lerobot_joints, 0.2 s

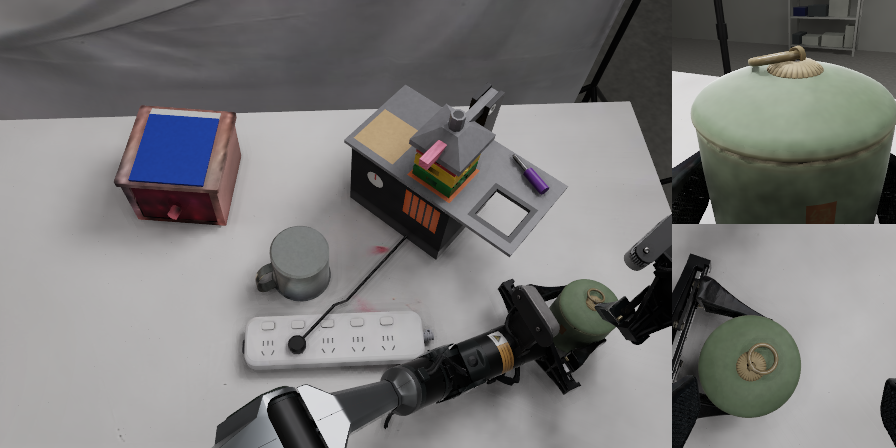R joints -43 86 -53 30 47 -82, 321 -370 153, 45 19 -87, 59 -80 13, 98. L joints -60 164 -122 14 -29 -12, 323 -336 43, 38 -91 -14, -92 -38 0, 81. Camera 8 6 847, 51 -1 -86, -2 -100 0
{"right_j1.pos": -43.3, "right_j2.pos": 85.7, "right_j3.pos": -53.0, "right_j4.pos": 29.7, "right_j5.pos": 46.8, "right_j6.pos": -82.1, "right_grip.pos": 98, "left_j1.pos": -59.7, "left_j2.pos": 164.1, "left_j3.pos": -122.2, "left_j4.pos": 13.7, "left_j5.pos": -28.8, "left_j6.pos": -11.7, "left_grip.pos": 81}

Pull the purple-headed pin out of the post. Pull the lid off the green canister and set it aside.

{"right_j1.pos": -46.9, "right_j2.pos": 87.7, "right_j3.pos": -52.9, "right_j4.pos": 34.0, "right_j5.pos": 52.4, "right_j6.pos": -90.4, "right_grip.pos": 100, "left_j1.pos": -59.7, "left_j2.pos": 164.1, "left_j3.pos": -122.2, "left_j4.pos": 13.7, "left_j5.pos": -28.8, "left_j6.pos": -11.7, "left_grip.pos": 40}
